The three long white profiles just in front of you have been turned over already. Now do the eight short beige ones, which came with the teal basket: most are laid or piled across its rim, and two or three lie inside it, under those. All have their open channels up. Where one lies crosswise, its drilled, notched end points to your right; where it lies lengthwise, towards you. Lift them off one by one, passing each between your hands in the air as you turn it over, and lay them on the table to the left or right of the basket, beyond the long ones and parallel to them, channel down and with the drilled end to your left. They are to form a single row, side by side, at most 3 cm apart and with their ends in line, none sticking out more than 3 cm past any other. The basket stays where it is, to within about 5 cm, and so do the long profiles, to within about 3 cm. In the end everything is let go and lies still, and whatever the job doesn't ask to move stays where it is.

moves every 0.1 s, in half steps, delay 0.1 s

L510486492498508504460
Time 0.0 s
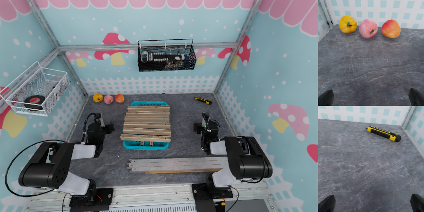C549 R574679373512537592599484493094 L409676368484533593598500517094

L521472487498518508460
L537450476495532516467
L549438470491542520487
L558446465485548523493
L560458465479552527500
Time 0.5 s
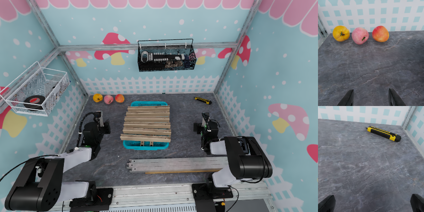C549 R574679373512537592599484493094 L415665363496532595600507501043

L562468467475554527500
L562472465473554527500
L560476463473554527500
L558478461473554527500
L556482459473554527500
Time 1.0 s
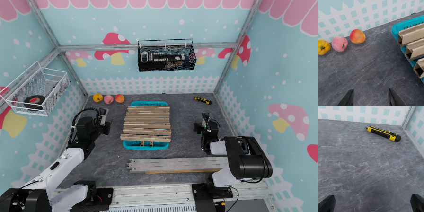C549 R574679373512537592599484493094 L425656359519544588593521470043

L556484457473554527500
L556484455475554525500
L556486453475554523500
L556490453473554523500
L554496452471554523500
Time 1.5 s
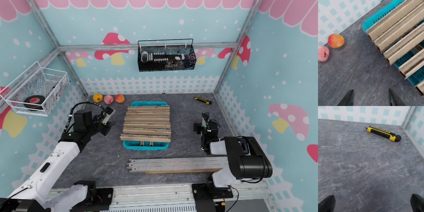C549 R574679373512537592599484493094 L434651353535559573576528441043

L550500452469554523500
L548502452469554521500
L546504450469554521500
L546504448469554519500
L547506446469552519500
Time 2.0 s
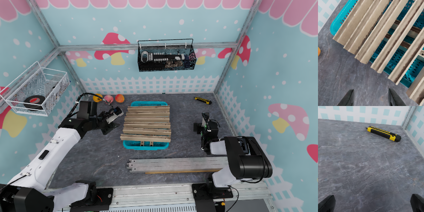C549 R574679373512537592599484493094 L443650348544575549550525417043

L544506448469552517500
L542508448469552517500
L536510450469550515500
L526506455476538509500
L522506457476534507500
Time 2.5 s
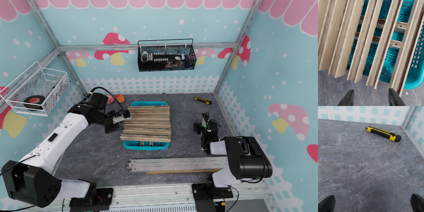C549 R574679373512537592599484493094 L451652344545586523521515403043

L522502459478530505500
L524500465480530505500
L522500467482526503500
L517500469482524503500
L517500471482522503500
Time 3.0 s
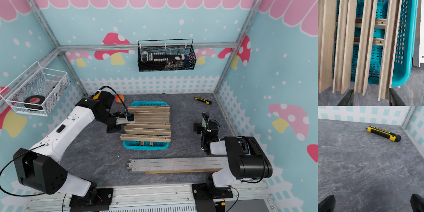C549 R574679373512537592599484493094 L454653340543590508505507400043

L519500473482522503500
L515500473484518501500
L509498476486512501500
L505494480490508500500
L503494484492506498500
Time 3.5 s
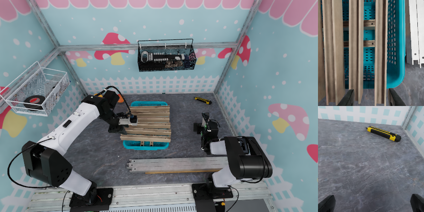C549 R574679373512537592599484493094 L456654339541591500496502400043

L503494486492504498500
L503494486492504498500
L505494488492502498500
L504496492494502498500
L502498494
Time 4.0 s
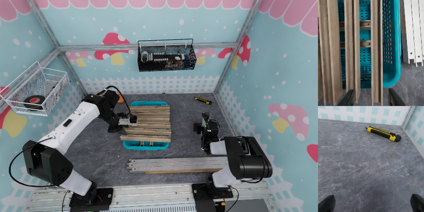C549 R574679373512537592599484493094 L456653337541591497494499400043

L502500496
hold
hold
hold
L522512503502496500500
L544524506504494498500
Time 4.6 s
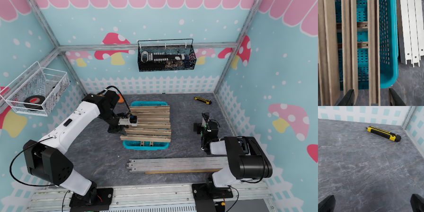C549 R574679373512537592599484493094 L457653337542591496494498400043

L564540501504494498500
L568552499504492500500
L558546505504492500500
L548550510506490500500
L537558514506490502500
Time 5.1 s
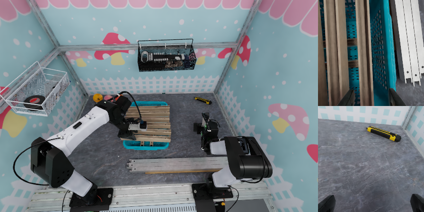C549 R574679373512537592599484493094 L471660333543590494490498400043

L526568509502492504500
L518568509502494506500
L510548510504494504500
L503528512506494504500
L499514514506494504500
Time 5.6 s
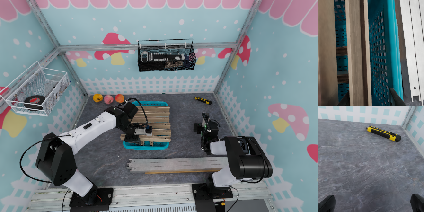C549 R574679373512537592599484493094 L475670332543590493492496400043

L495510512504494504500
L494510510504494504500
L494510510504494504500
L494510508502496504470
L494508504502496504470
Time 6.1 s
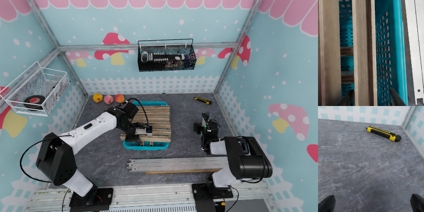C549 R574679373512537592599484493094 L475670333542591495493498400029

L496506502500498502484
L496506498500500502493
L496504500500500502493
L496504498500500502493
L496504498500500502481
L498504498
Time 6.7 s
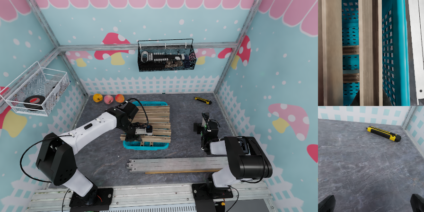C549 R574679373512537592599484493094 L474670334542591496494498400020

L498504498
L496504498
L496504500
R490490502500498506491 L496488496
R482482503499494512491 L496470490
R464462506499488524495 L499444486
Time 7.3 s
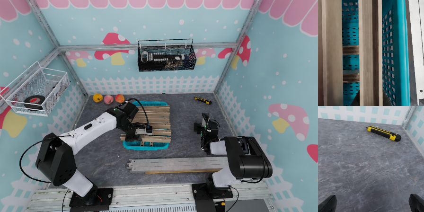C549 R573680372511539591599485494086 L474670334542591496494499400020

R447440514502484534500 L497416484
R437430517502480540500 L503404488498494492490
R431438513498476544500 L512402497497486480490
R432450507492474544500 L518414505494478466490
R430452505490474544500 L528420511490472455490
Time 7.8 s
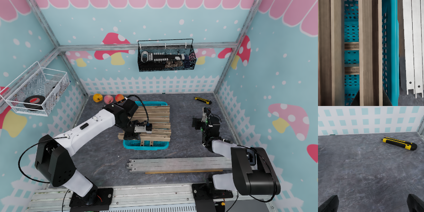C549 R564667375493536593600506505086 L473663332540591495499495400020

R426448505492472544500 L531422521488468447490
R426444505494470544500 L537422524491468442490
R426442505494470542500 L541424524491468438490
R426438505494470542500 L543420526491470438490
R424432504496468542500 L545414532493472436490
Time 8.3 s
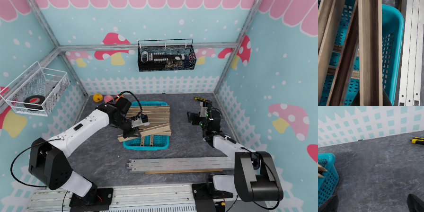C549 R552659377469535588593530520086 L474660336559581498521482404020

R426432503496468540500 L546410536495472434490
R426434503496466540500 L544408534495474432490
R426440503494466540500 L542402536497476432490
R426444503492464538500 L542396538499478432490
R426444503490464538500 L540394540499478432490
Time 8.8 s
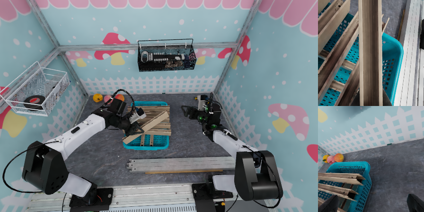C549 R540648378446527580578551536086 L478657341578562507535465413020

R426440503492464538500 L538392540499480430490
R426438503492464538500 L536388540501480430490
R426438503494464536500 L534382542503482430490
R428434503494464536500 L532376542505484432490
R430430503496464536500 L530370541505484432490
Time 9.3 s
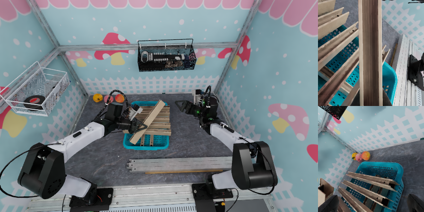C549 R527639380426517565557569545086 L482654347590539518539443428020

R430428501496464536500 L528370539505486432490
R430430501496464536500 L526374537505486434490
R430430501494464536500 L526380537503488436490
R432430501494464534500 L524386535501488438490
R438432499495466532500 L522390533503488440490
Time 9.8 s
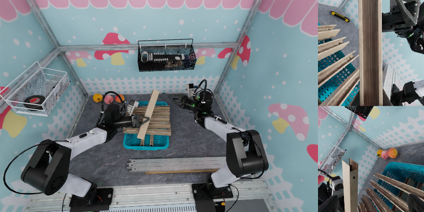C549 R514630381412503548531581550086 L486646354594513530529424442020

R456444498497474524500 L517398523508492452490
R462450496497476522500 L511400519510492456490
R466456498497480520500 L507402514512494461490
R466458500499480518500 L507410512512494465490
R468464499499482516500 L508422510511494469490
